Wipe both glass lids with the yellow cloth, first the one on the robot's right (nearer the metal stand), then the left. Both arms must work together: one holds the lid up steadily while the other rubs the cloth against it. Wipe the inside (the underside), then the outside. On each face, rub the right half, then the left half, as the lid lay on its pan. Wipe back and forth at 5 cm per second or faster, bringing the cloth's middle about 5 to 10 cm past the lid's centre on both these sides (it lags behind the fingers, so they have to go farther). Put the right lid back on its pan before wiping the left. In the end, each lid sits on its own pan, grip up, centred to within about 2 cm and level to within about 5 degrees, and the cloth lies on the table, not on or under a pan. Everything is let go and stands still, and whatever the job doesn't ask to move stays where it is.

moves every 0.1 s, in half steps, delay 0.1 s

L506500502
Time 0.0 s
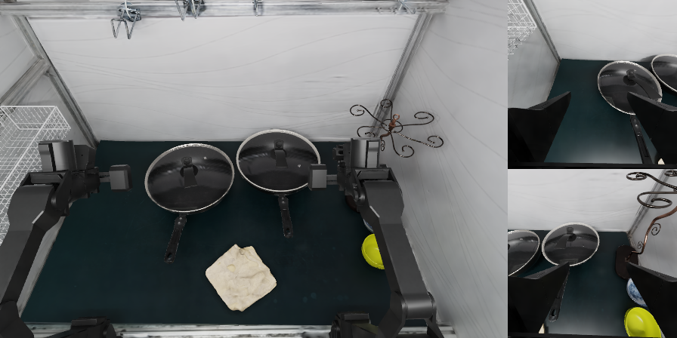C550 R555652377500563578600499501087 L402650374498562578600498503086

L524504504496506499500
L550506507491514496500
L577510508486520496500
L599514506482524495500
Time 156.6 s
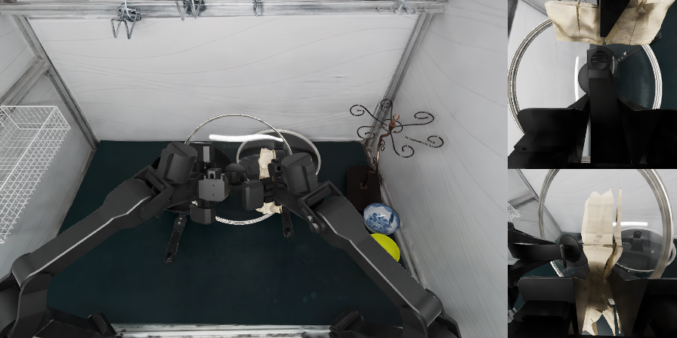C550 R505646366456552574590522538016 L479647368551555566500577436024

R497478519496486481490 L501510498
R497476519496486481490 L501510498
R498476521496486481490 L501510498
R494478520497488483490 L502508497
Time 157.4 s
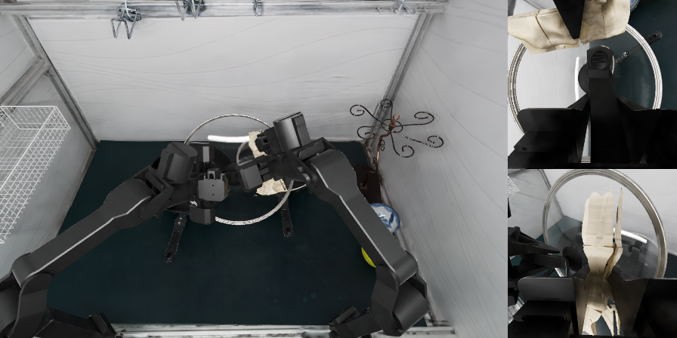C550 R502637372457565563585505552016 L479647368551555566500577436024

R486482522 L501510498
R487478520501500496490 L502510497
R487480520499500494490 L502508497
R485480519502500494490 L502508497
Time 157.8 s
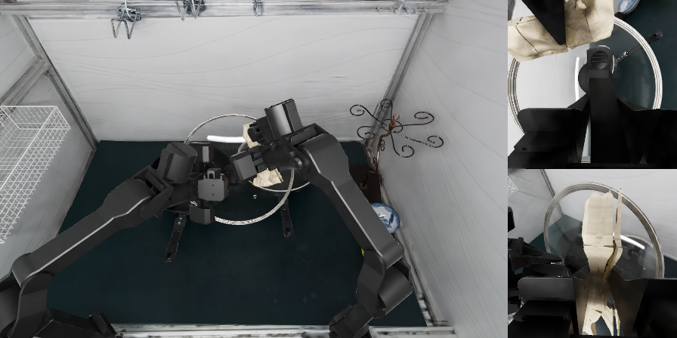C550 R499633375459567562585503553016 L479647368550555566500577436024

R484482521502500494490 L503508495
R484482521 L504508498
R498498506 L504508498
R512512493501502503490 L502506497
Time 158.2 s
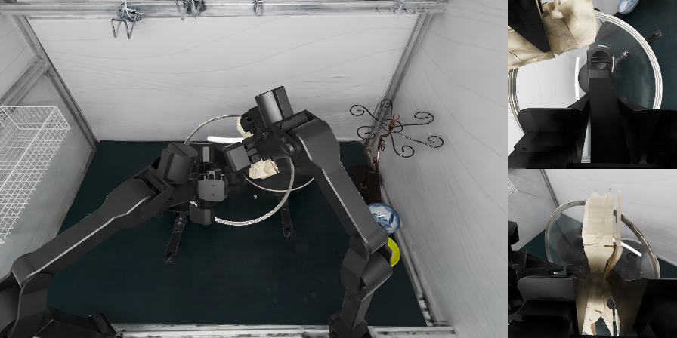C550 R497630378461568562585500553016 L479647368551556566500577436024

R514518490501504506490 L502506497
R512520489501504506490 L498504499
R514522490499502504490
R515526488499502504490
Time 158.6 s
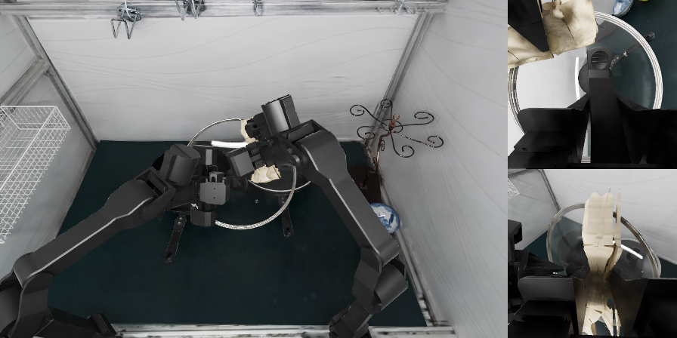C550 R499632376459565564585502552016 L480649367552557563496576435024

R516526487499502504490 L495498504
R516528487499502504490 L497498505
R517528489499502504490
R516528487499504504490
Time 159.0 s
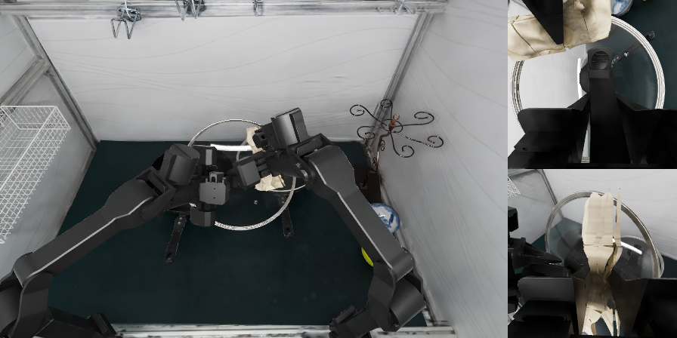C550 R502636373457563565585505552016 L480649367552557564496576435023

R514528486499502504490
R504510498497500501490
R492490512498500496490
R487482516499500494490
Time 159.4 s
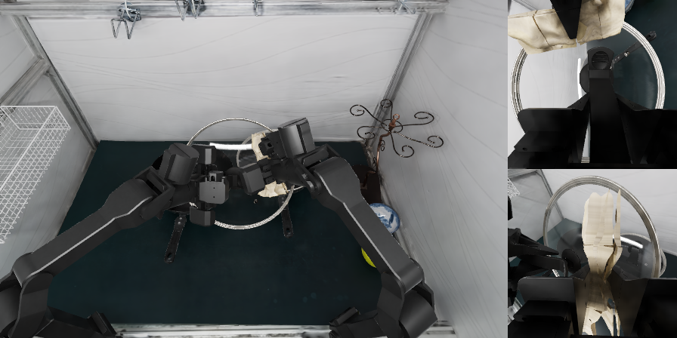C550 R504639371457562565586507551016 L480648367551557565497576435023

R484482516499500494490 L501506498
R484480516499498494490 L502508497
R486478517500498493490 L505506496
R486480517500500493490 L501504498
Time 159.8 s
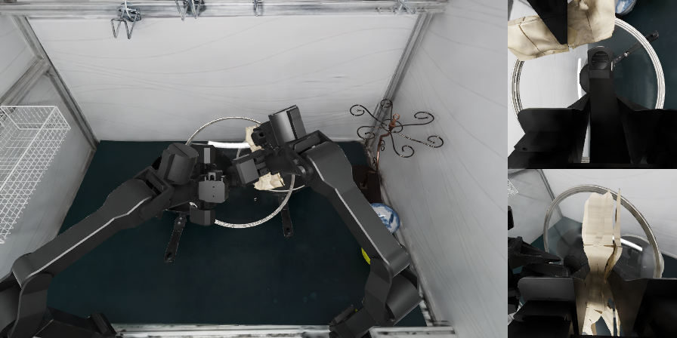C550 R501635374458565564586504552016 L479648368551556565498577436023

R486480517499500494490
R485482519499498494490
R491490513
R497498505
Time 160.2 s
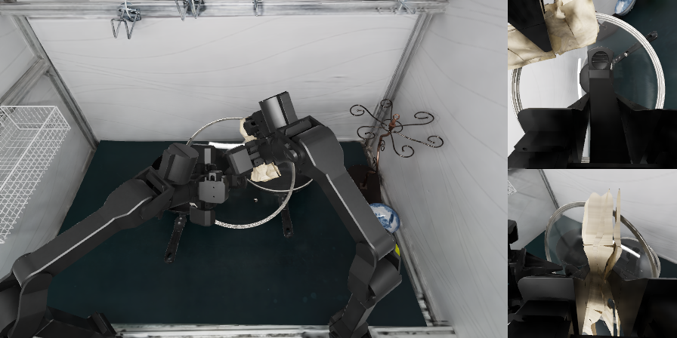C550 R498631377460567563585501552016 L479648367551556565498576435023

hold
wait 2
R508508498
R514518493496498502490
R521520490496496502490
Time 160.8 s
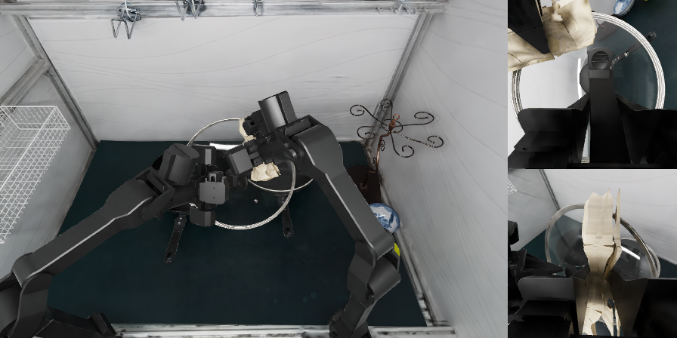C550 R498631377460567563585501553016 L480648367552557564497576435023

R521522490496496502490 L499494502
R519524489498500503490 L498494503
R521528490497504505490 L498494503
R519528489498504506490 L497496501
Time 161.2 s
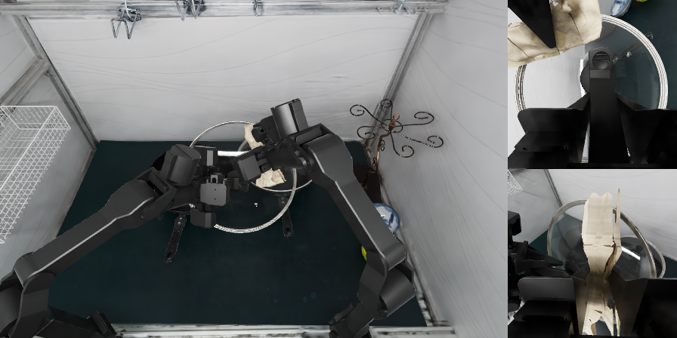C550 R502635375456566561583505555016 L480649367552558563496576435023

R516522484502504508490
R513522480502506508490
R514518478499506509490
R514510476499506509490
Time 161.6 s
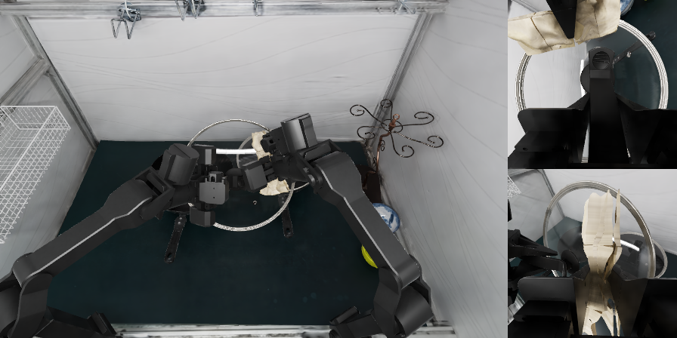C550 R505639371455563563585508552016 L480648367552557564497576435023

R514502476500506507490 L501502503
R513496473501504506490 L499506502
R513488473 L499506502497498501490
R514488476501502503490 L498506506496496499490
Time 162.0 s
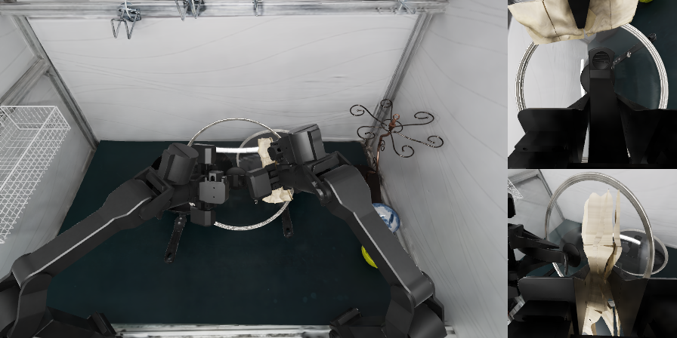C550 R508639367454561565586512549016 L480648367552556564497576436023

R514486476 L498504506
R514488476 L498502506497496498490
R514486476 L498502506497496498490
R511484476 L498504506495496497490
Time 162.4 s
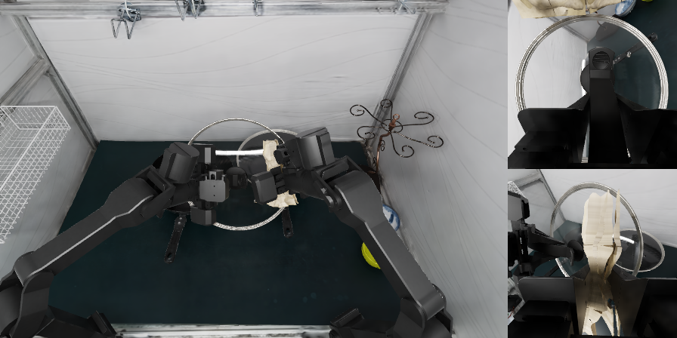C550 R510637362454560565586513548016 L480648368551557564499575434023

R509488475 L496504509494494498490
R509492472498498499490 L495502511492490497490
R504504476496494495490 L493504517489486495490
R497516479497492491490 L491504521488484492490
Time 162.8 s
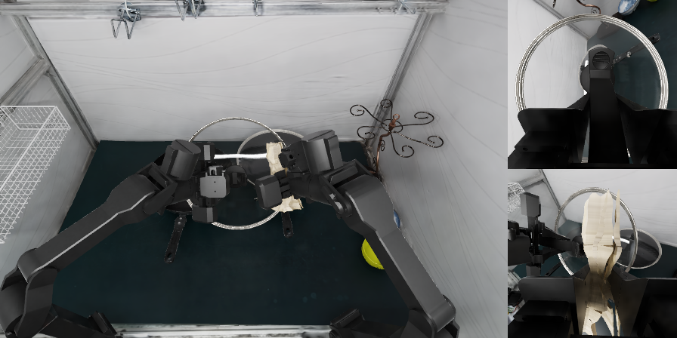C550 R512634357454561565586513549016 L479649369549559564504572430023

R493524481498490489490 L490506522488484492490
R492526483498490489490 L491504521487484494490
R493526486497490491490 L491504521487484494490
R491526484497490491490 L491504521487484494490
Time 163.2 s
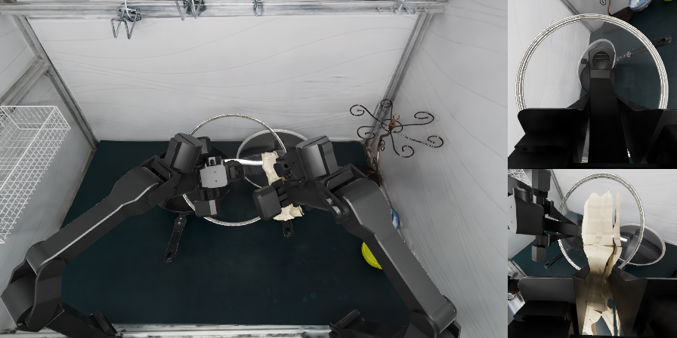C550 R511639354454565560583508555016 L477650374545562565516565426023

R493526486498490489490 L488506521488482492490
R493526486498490489490 L488504521488482492490
R493526486498490489490 L489506519487482491490
R491528484497490491490 L489504519487482491490
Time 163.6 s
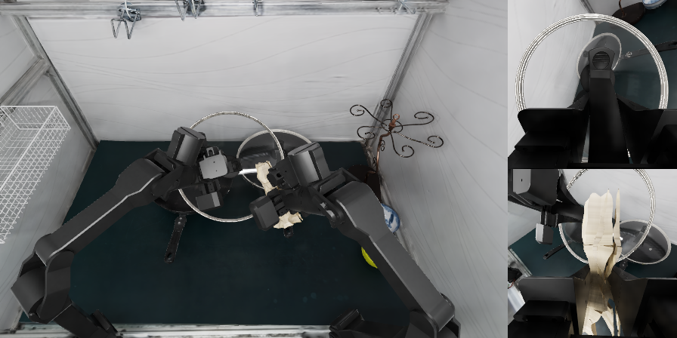C550 R509643351455569556580504560016 L476650377540565565527559424023

R491524484498490492490 L487506520488482492490
R493524486499490490490 L487506520488482492490
R493526486498490489490 L488506518488482492490
R493524486498490489490 L489508517488482492490
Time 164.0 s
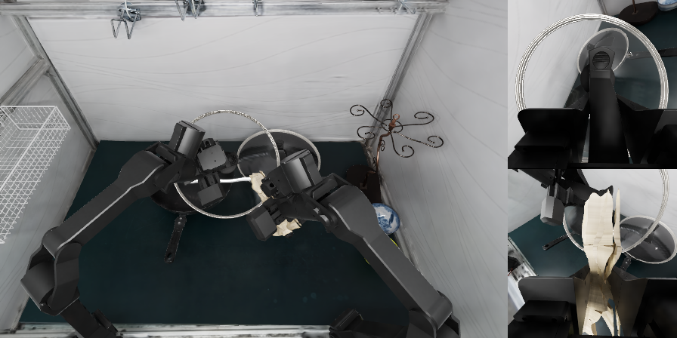C550 R507649348456573552575499566016 L473651381535568564542550424023

R490526486498488489490 L488508518490484493490
R490528486499488490490 L485508519490484493490
R492528487498490492490 L486508517488484492490
R492526487498490492490 L487506516488484492490
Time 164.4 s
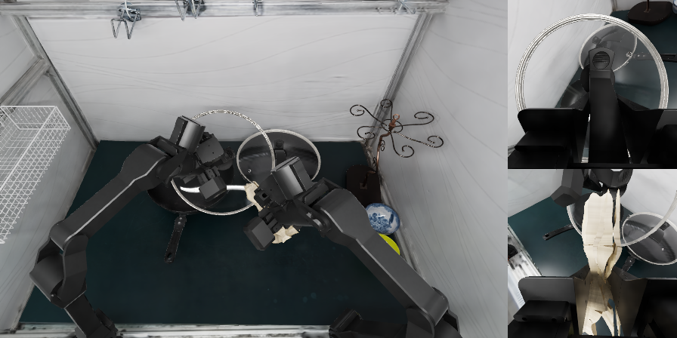C550 R505654345457577547570495572016 L470653385531571563553542426023

R492526487499488490490 L489508517490482493490
R489526488499488490490 L488512518489482495490
R489526488499488490490 L489510517490482493490
R491528489498488489490 L487510516490480493490
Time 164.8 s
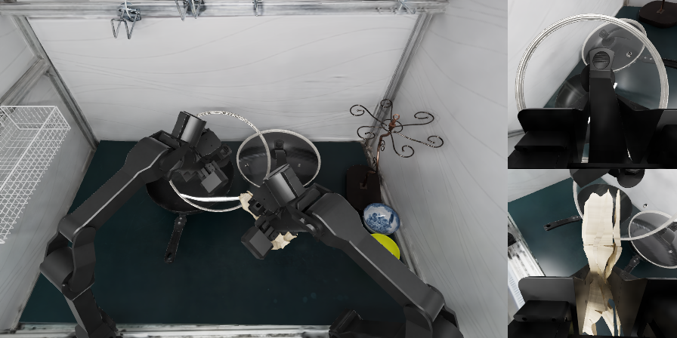C550 R503659343458580544563491577016 L468654388527574561563535431023

R491526489498490489490 L487512516490480493490
R491526489498488489490 L487514516490482493490
R491526489498488489490 L488514514490482493490
R492528490495490489490 L488514514490482493490
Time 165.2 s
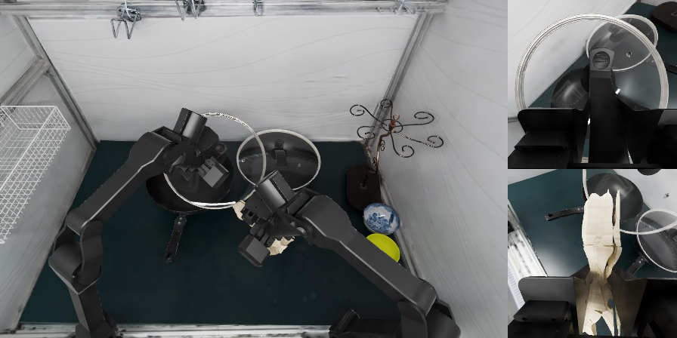C550 R501664341461583539556487582016 L466657391522577560574527438023

R491530489495490489490 L487514513490482493490
R492526487495490489490 L487514513493482493490
R492526487495490489490 L489516512493482493490
R491526489493488488490 L487516513492482494490
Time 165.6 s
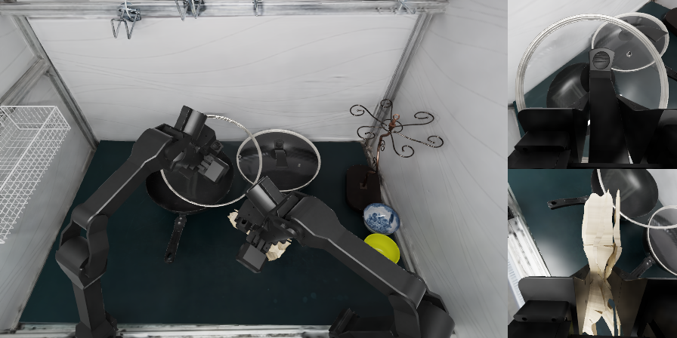C550 R499669339464587534550487586016 L464659393519579558581521445023

R492530490493488488490 L487516513493482493490
R492528490493490488490 L485514512494482494490
R491526489493490488490 L485516512494482494490
R491528489493490488490 L487516513493482493490
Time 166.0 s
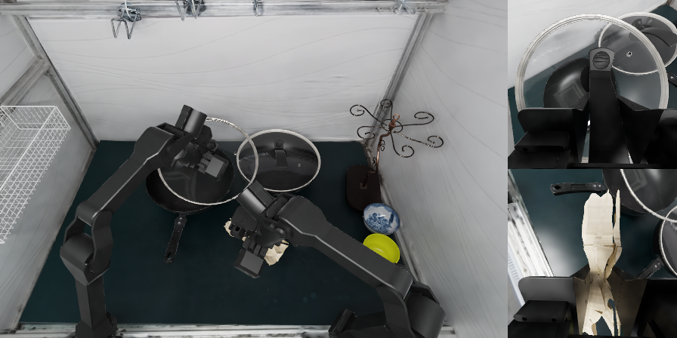C550 R497675337469591527541487590016 L461662396514581557589515457023

R492526490492490490490 L488516511493482493490
R492526490494490491490 L486514510493482493490
R494528491493488488490 L486512510494482494490
R492528490493488488490 L486514510494482494490
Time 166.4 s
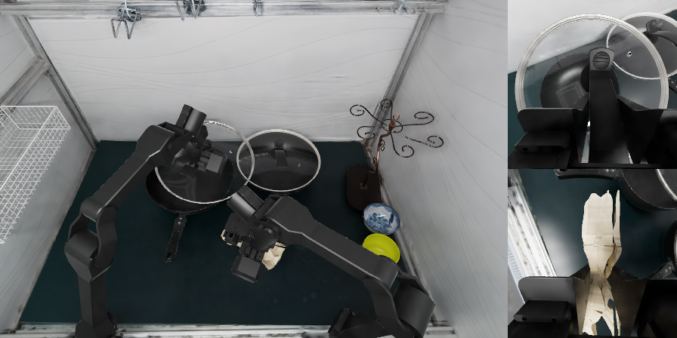C550 R496680335474594521534488593016 L459664398511582555594509468023

R491528492493490488490 L485516512494482494490
R491526492495490489490 L485516512494482494490
R491526492495490489490 L486516510494482494490
R494526494495490489490 L487516508494482494490
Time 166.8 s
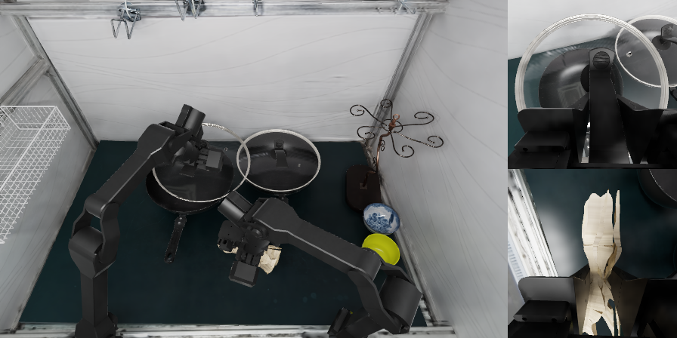C550 R494685333479597516527490596016 L456667400508584554598504479023

R493528493492490490490 L486516510494482494490
R493528493494490491490 L485514512494482494490
R490526493494490491490 L487514508494482494490
R491528492495490489490 L484516509494482494490
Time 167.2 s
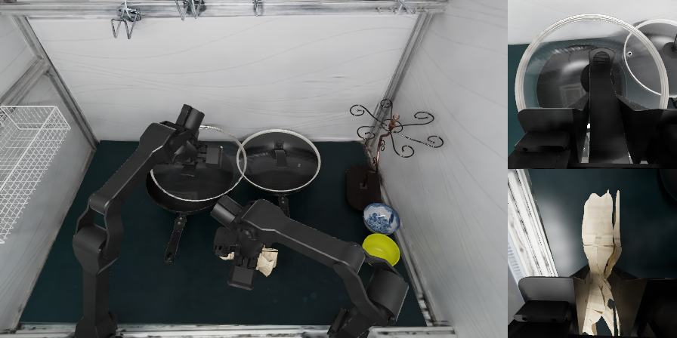C550 R493691332486598510519493598016 L453670402505585552600499493023

R492528494495490489490 L484516509494480494490
R494528494495490489490 L484516509494480494490
R493528496494490491490 L484514509496480495490
R492526494496490492490 L484516509496482495490
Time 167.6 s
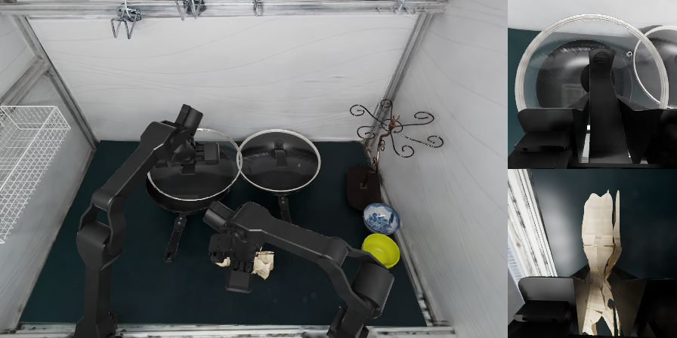C550 R491697331492600505511496599016 L451673404501587550600495506023

R492528494496490492490 L486516507496482495490
R493528496495490489490 L484514509496482495490
R492528494496490492490 L484516509496482495490
R492526494496490492490 L484518509496482495490
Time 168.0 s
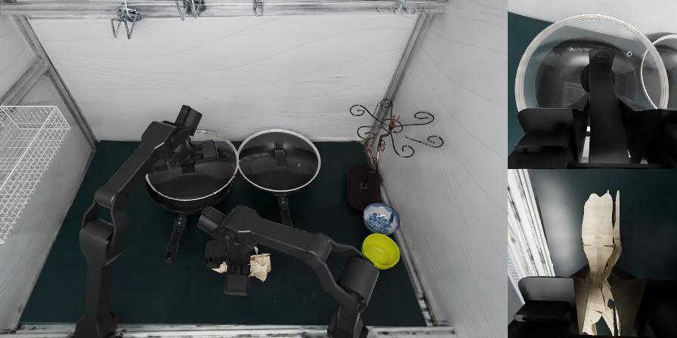C550 R489703330498600502504498600016 L448676406498588548598491519023

R495528497497494493490 L491522506498486496490
R494528498498496496490 L494524506498490499490
R498518499 L496518502
R501516498 L497516501
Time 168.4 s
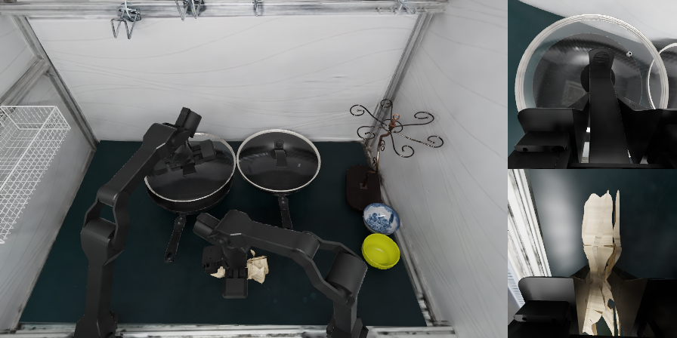C550 R488708330501600500500500600016 L446680407496588547596490527023

R501520498 L497522501
R500524500 L497526501498498499490
R500520500498498499490 L497520501
R500516500 L497518498
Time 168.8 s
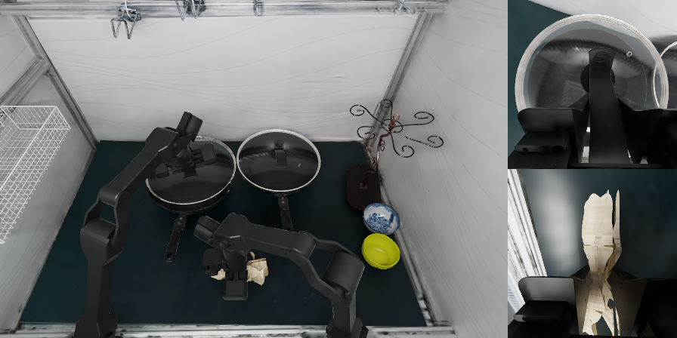C550 R488712330501600500500500600016 L446684407496589546595489528023

R501516498 L497518498
R501516498 L497518498
R501512498 L498516499
R503512499 L498512499
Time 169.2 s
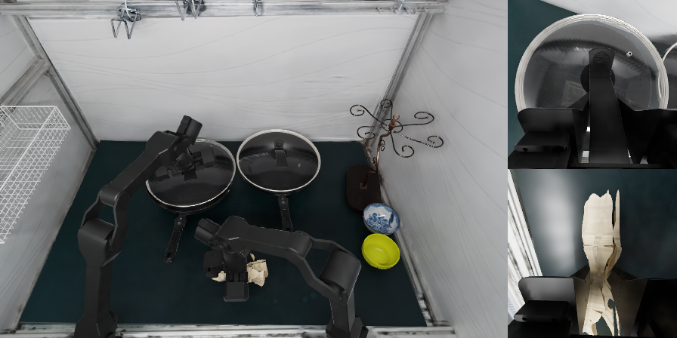C550 R488715330502600499499501600016 L446687407496589546595489528023

R501512498 L497512498
R501510498 L497512498
R501508498 L497512498
R501508498 L498512499
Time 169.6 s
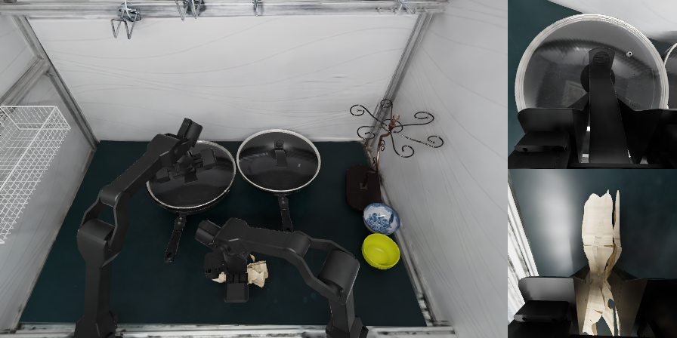C550 R488717330502600499499501600016 L446689407497589546595489528023

R500508500 L497510501
R501508498 L499512497
R501508498 L498512496
R501508498 L497512498
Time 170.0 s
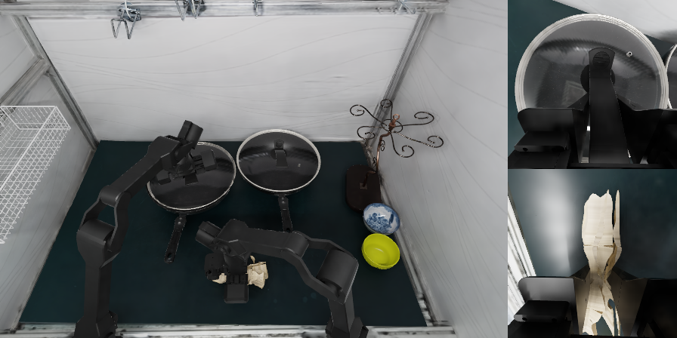C550 R488719330502600499499501600016 L446691407497589546595489528023

R503510499 L497510498
R503508499 L497510498
R502510497 L495512497
R502508497 L498510496
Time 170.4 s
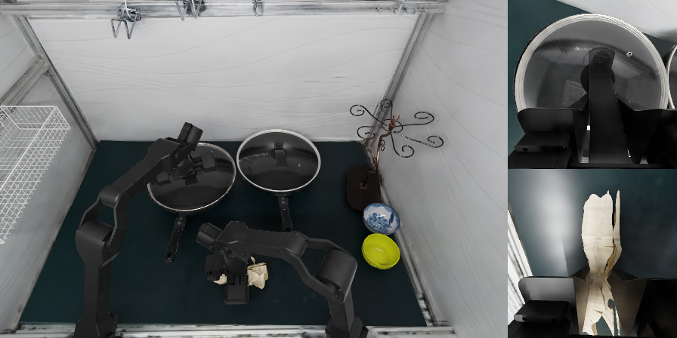C550 R488720329502600499499501600016 L446692407497588547595489528023

L498508496
L498508496
L497506498
L499508497
L499506497
L499504497
hold
L500504500
R503502499 L498504499
hold
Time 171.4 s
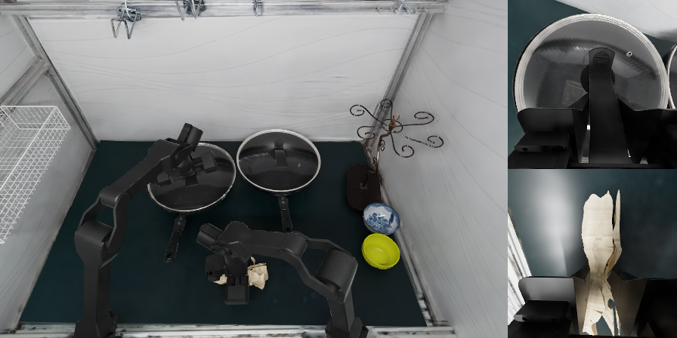C550 R488720329502600500499500600016 L446692407497588547595488528023

hold
L496502499499498504490
L496504499500498507490
L496504499500498507490
hold
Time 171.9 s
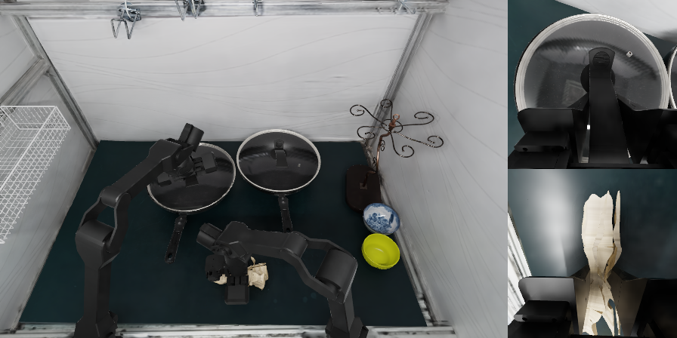C550 R488720329502600500499500600016 L446692407495588547595490529023

L497502501
L497502501
hold
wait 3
R500502500501500498540 L499500502500500500538
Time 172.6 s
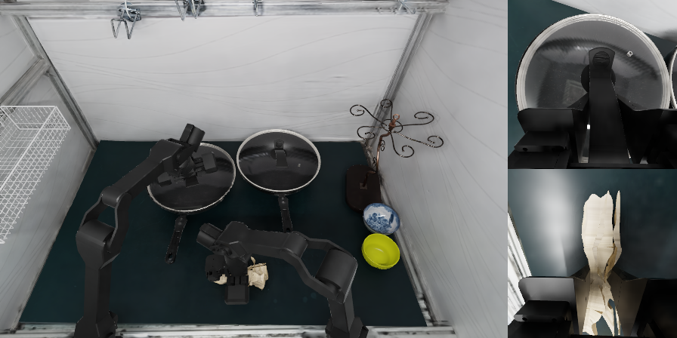C550 R488720329502600500499501600016 L446692407494588547595491529023

R500500500500500500540 L498502499500500500538
R500500500500500500540 L497500501500498500533
R500498500502500501527 L503502499498500499511
R498498499502500501508
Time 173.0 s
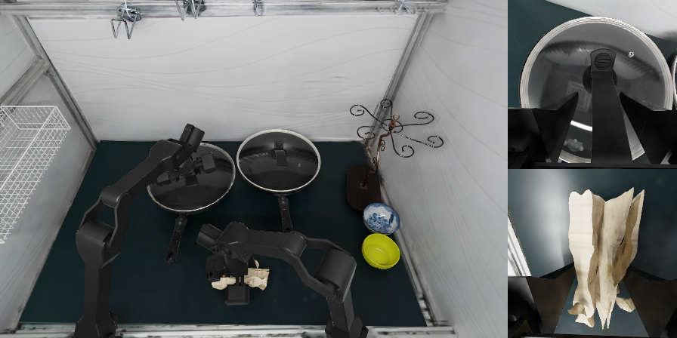C550 R489721329502600499499501600064 L445692407492588548595493529062

hold
hold
hold
hold
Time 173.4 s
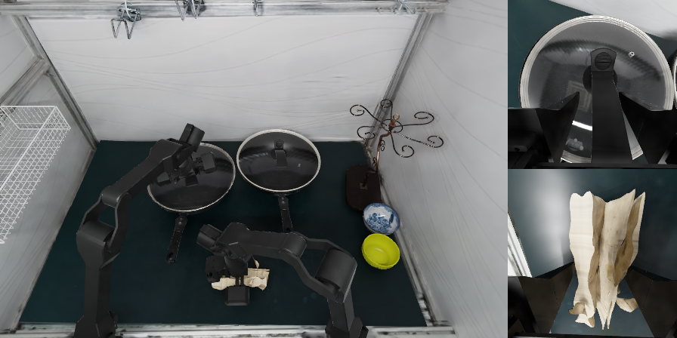C550 R489721329502600499499501600070 L445692407492588547595493530059

hold
R499488502 L502488497
R499476502 L504480491
R499470502 L503470488
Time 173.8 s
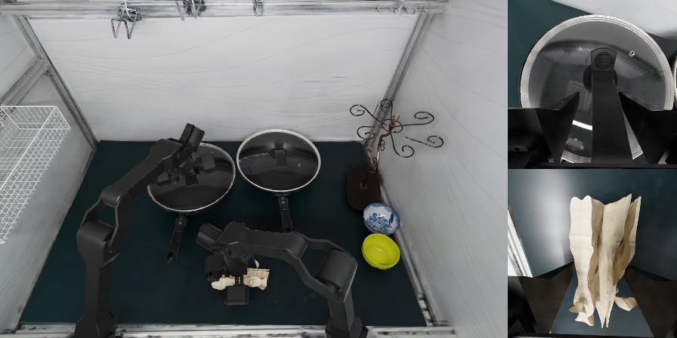C550 R488720329501600500499500600070 L445692406492588546595493530059

R502470501 L505464489
R500474500 L504468491
R500472500 L503466492
R506472499 L501468491
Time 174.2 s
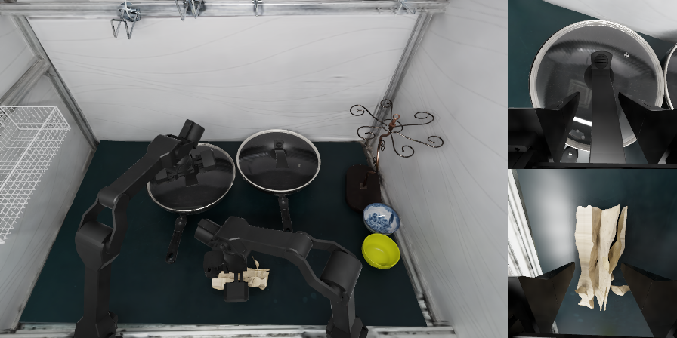C550 R488714329502600499499501600070 L445687405492588546595493530059

R504472501 L503466492
R507474500 L503468492
R509472501 L503466492
R510474499 L503466492
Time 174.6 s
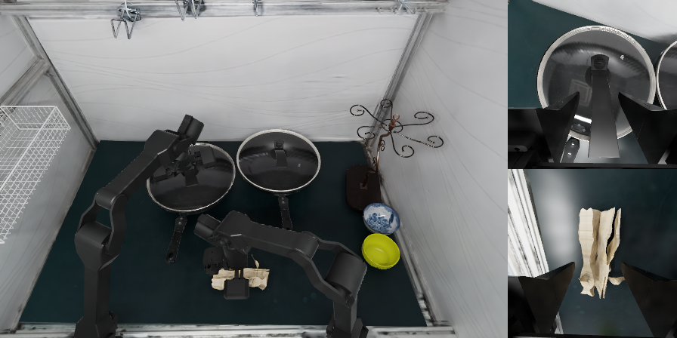C550 R489708329502600499499501600070 L445681403492588546595493530059

R510474499 L502466494
R510474499 L501466496
R507484500 L502474497
R503494499 L499482497
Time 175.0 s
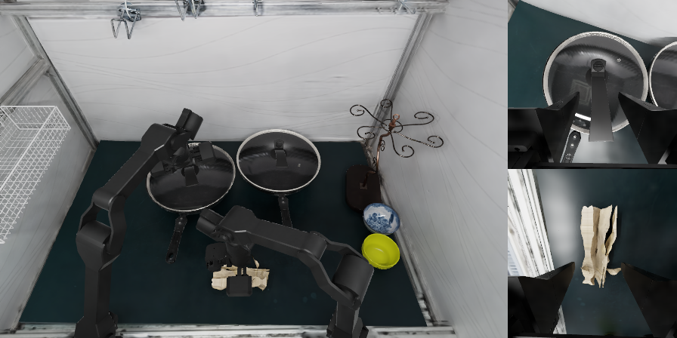C550 R491703329502600499499501600070 L446675402492588546595493530059

L499488497
L501486498
L501486498
L502486497
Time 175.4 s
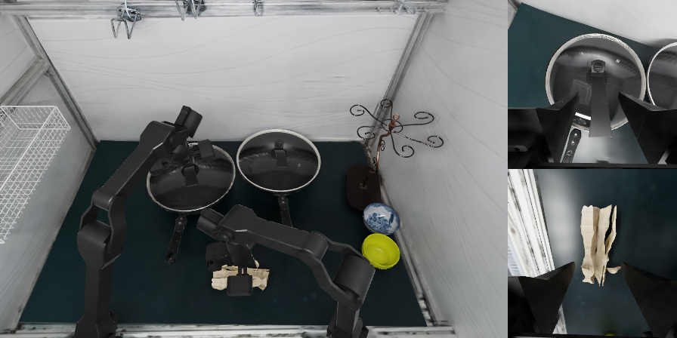C550 R491703329502600499499501600070 L445674402492588546595493530059

L502488497
L501492498
L501496498
L500496500
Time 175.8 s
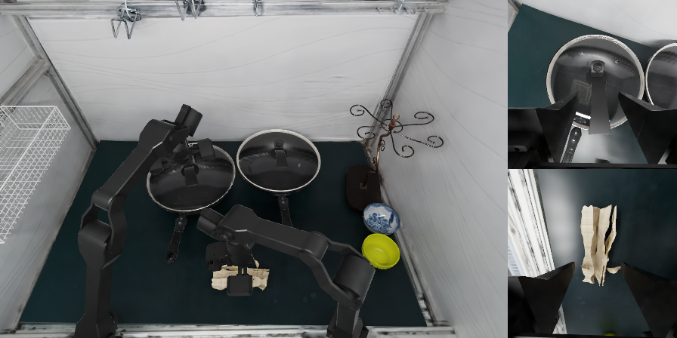C550 R491703329502600499499501600070 L446672402492588546595493530059

L500496500
L501494498
hold
hold
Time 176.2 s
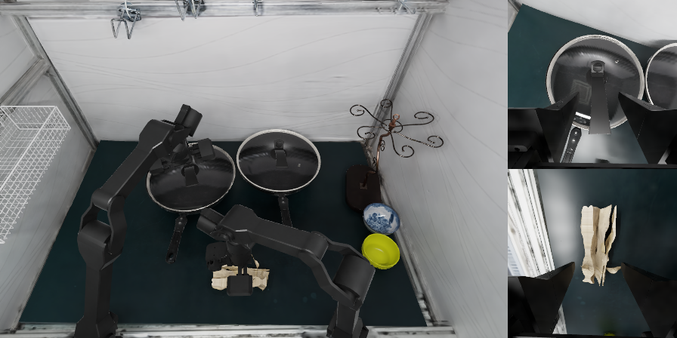C550 R491703329502600499499501600070 L446672402492588547595493530059

hold
hold
hold
hold
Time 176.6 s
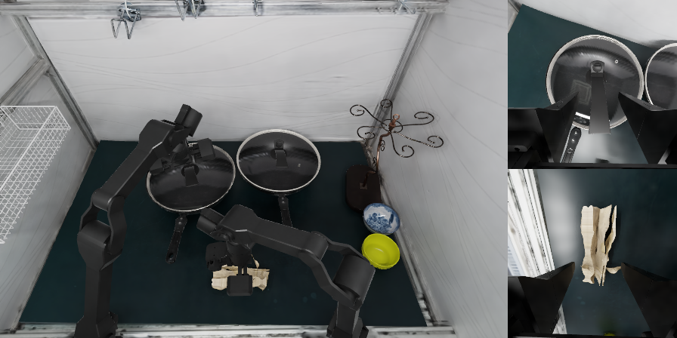C550 R491703329502600499499501600070 L446672402492588547595493529059

hold
hold
hold
hold
